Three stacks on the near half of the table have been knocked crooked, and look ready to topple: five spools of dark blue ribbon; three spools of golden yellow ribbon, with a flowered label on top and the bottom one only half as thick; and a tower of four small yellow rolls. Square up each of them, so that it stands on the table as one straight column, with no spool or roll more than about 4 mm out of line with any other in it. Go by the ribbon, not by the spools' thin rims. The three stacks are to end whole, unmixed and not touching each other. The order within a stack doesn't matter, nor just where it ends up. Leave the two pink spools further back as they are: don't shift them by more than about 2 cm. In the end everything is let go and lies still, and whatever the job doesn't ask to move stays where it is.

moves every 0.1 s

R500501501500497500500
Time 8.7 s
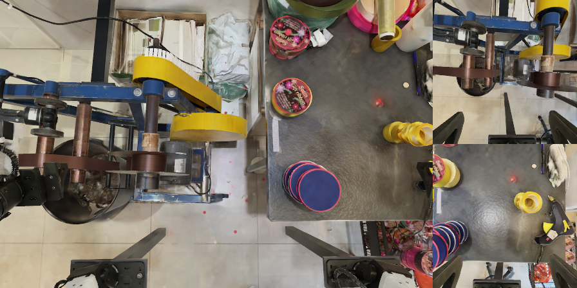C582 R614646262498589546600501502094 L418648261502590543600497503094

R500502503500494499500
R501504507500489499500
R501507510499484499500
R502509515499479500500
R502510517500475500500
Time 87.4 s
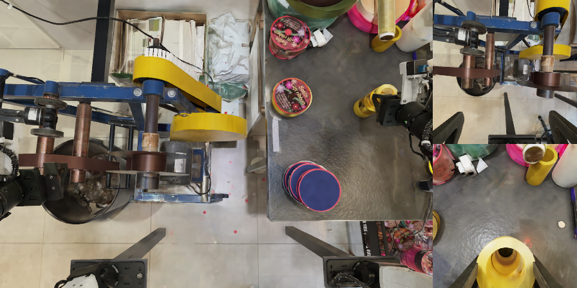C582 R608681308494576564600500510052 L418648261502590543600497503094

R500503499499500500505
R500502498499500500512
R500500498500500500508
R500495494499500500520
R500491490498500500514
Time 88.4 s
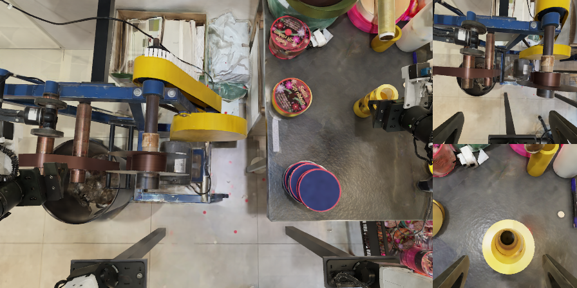C582 R608678303494580560600501508079 L418648261502590543600497503094

R483459483499513501500
R471467482496517502500
R466471482495520502500
R476475483496520501500
R478484485495520500500
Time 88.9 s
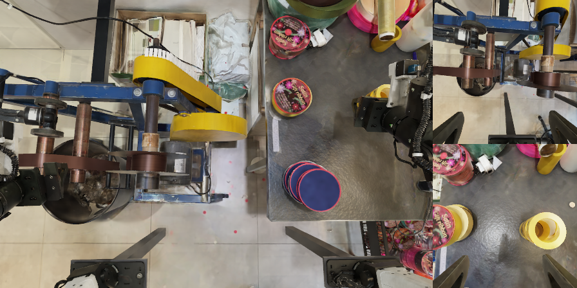C582 R593669299498582557600505496079 L418648261502590543600497503094

R478493486494521500500
R473498488493520500500
R470503488493520500500
R472504488494520499500
R472504488495520499500
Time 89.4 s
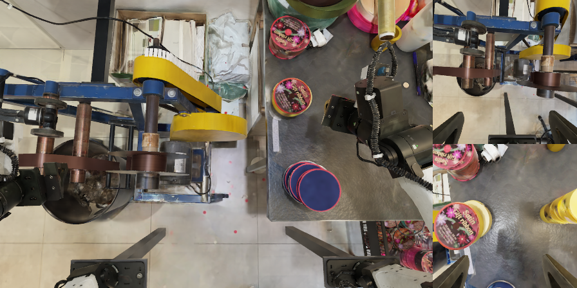C582 R577672297505586550597507479079 L418648261502590543600497503094

R471505489496519499496
R472505489497519499500
R472506489497519498500
R486502491498515497500
R487503491498515497500
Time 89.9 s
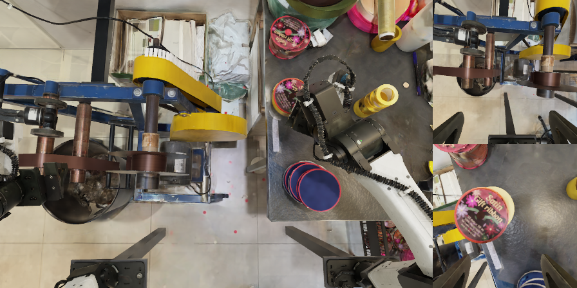C582 R561677295509589545593509464076 L418648261502590543600497503094

R485506490498515497500
R476508490498516498500
R472515489497516498494
R475519490497518497494
R481519491497518496500
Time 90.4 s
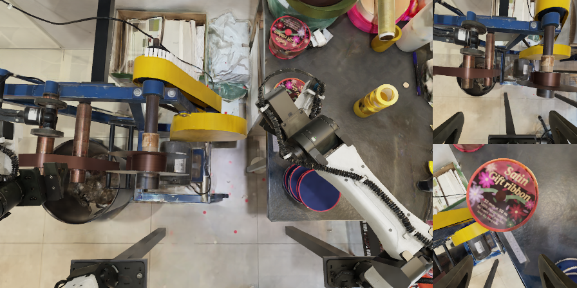C582 R546685293512591540586510451071 L418648261502590543600497503094

R486522495497519496500
R488524497497519496500
R494521498498517495500
R501520500498515493500
R507517501498513492500
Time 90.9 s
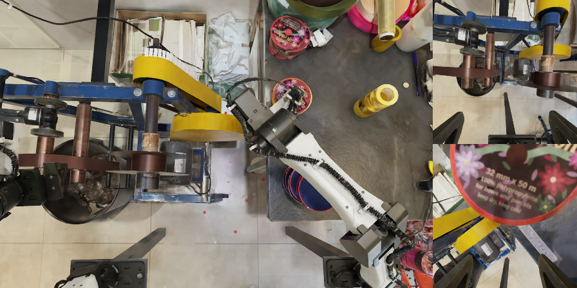C582 R538696294516593534577510437071 L418648261502590543600497503094

R509513503498512492500
R512506500498508492500
R517503501498506491500
R521501501498505491500
R521500504499504490500
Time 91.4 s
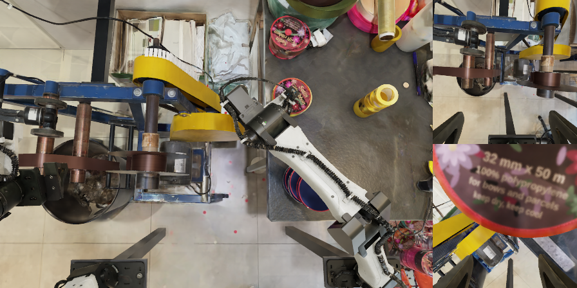C582 R536702297519593531572508431071 L418648261502590543600497503094

R522501503498504490500
R524500504498504490500
R526498504498503490500
R526497503499503489500
R524496502499502490500
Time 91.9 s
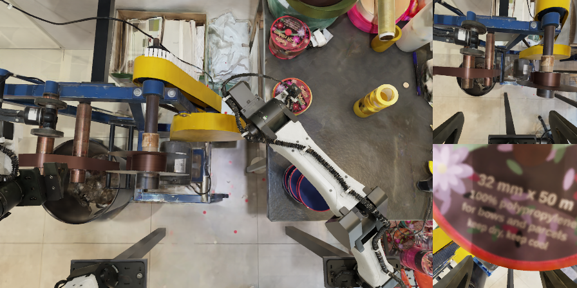C582 R538703299522593530570507429071 L418648261502590543600497503094

R522496501499502490500
R520496500498501491500
R519496499498501491500
R519496498498501491500
R519496497498501491500
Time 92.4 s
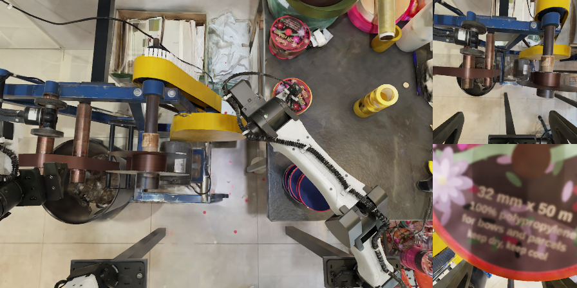C582 R539703300522593530570506429071 L418648261502590543600497503094

R518495497498501491500
R516496497498501492500
R513498497498500493500
R509500495498500495500
R505500496498499497500
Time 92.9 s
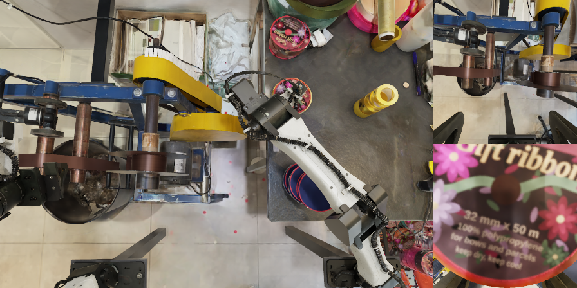C582 R543702300529591530569501428071 L418648261502590543600497503094

R502501498
hold
hold
hold
R500500501
R502500502
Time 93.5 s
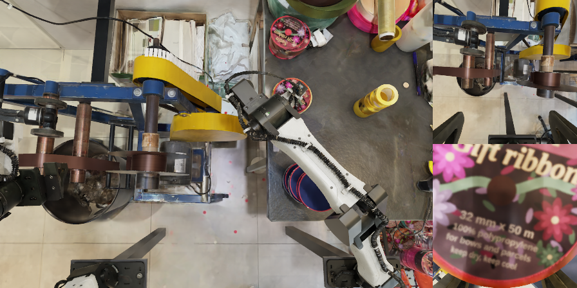C582 R544702299530591529570499429071 L418648261502590543600497503094

R505499504
R508499506
R509498508
R510497509
R508497510
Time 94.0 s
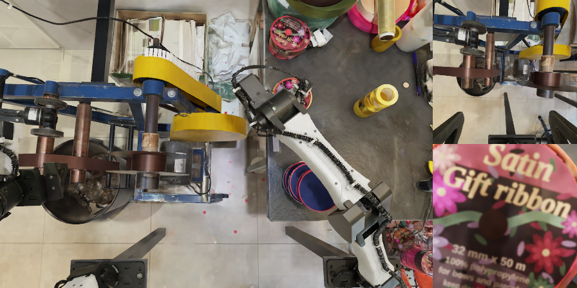C582 R548702301531591528570498428071 L418648261502590543600497503094

R506497510
R504496509
R502496510
R502496510
R501496510
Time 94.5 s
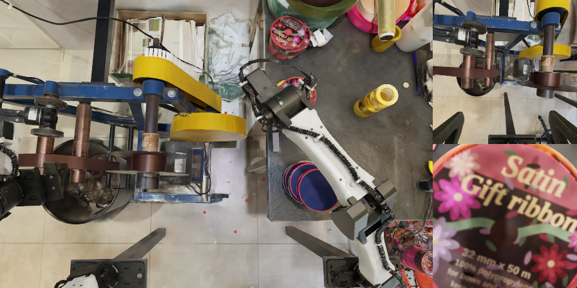C582 R551702304532591527570497429071 L418648261502590543600497503094

R501497508
R500498508
R499498507
R499498506
R498499505
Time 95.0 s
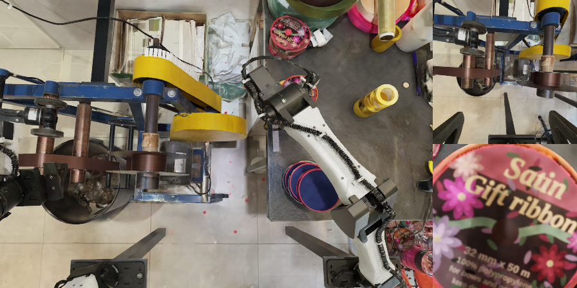C582 R552701305531591528570497429071 L418648261502590543600497503094

R498499504
R498499504
R498499504
R498499504
R498499504
R497499504
R496499503
R496499502
R496499502
R496499501
R497499500
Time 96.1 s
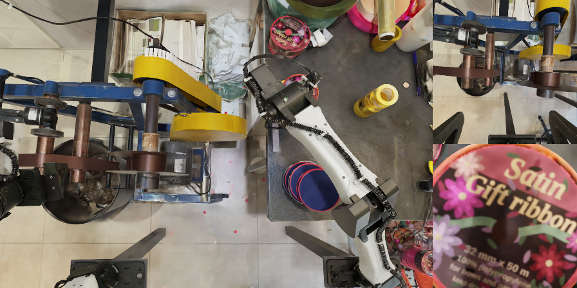C582 R552701306531591528570498429070 L418648261502590543600497503094

R498500500
R498500499
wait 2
R496499496
R493497494500501500500
R487495487500498501500
R482492481499495502500
R480490476498491502500
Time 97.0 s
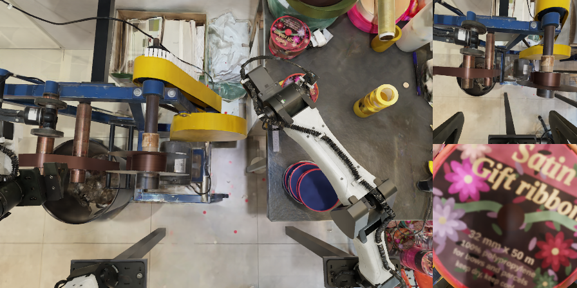C582 R549702304529591528571499430070 L418648261502590543600497503094

R481483474498487503500
R490471476499483503500
R498462479500479502500
R502460482500476502505
R504463484500474502505
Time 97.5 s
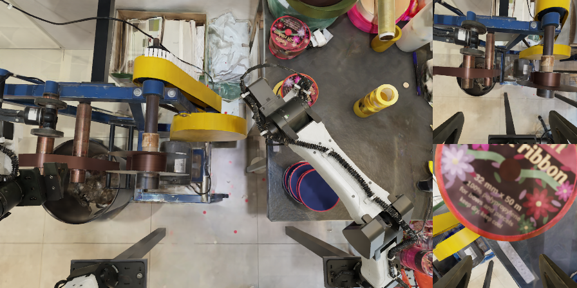C582 R547696296522593529584497446073 L418648261502590543600497503094

R506470487499472502505
R510474490499472501500
R513476494500472501500
R516477497501473502500
R516478498501472502500
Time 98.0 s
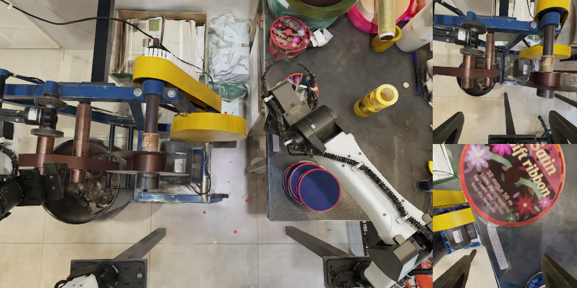C582 R552690293512594531597496475076 L418648261502590543600497503094

R515479499502472503500
R514482499502471503500
R515485499503471503500
R514487499503471503500
R513489499504471503500
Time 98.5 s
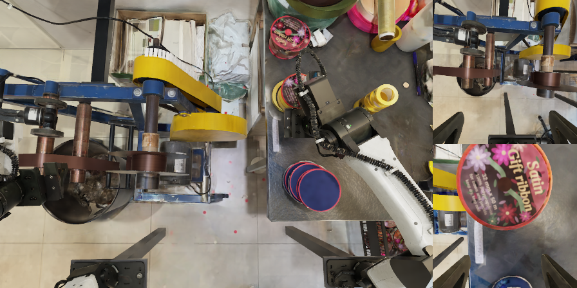C582 R560688294501595531600498506076 L418648261502590543600497503094

R512491499504471504500
R512493499504470504500
R512495500505470504500
R511497501506470505500
R509500502507471505500
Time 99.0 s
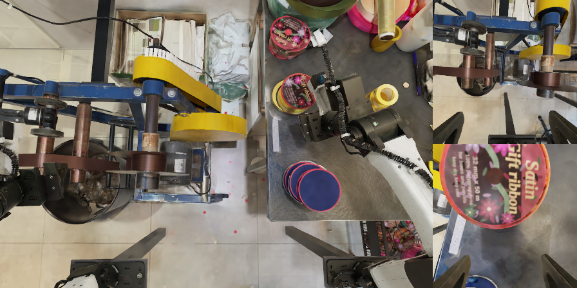C582 R568691294491595529594499533076 L418648261502590543600497503094

R507502504508471506500
R503506508509471506500
R500508511510472507500
R494512516510474506500
R490518518509477505500
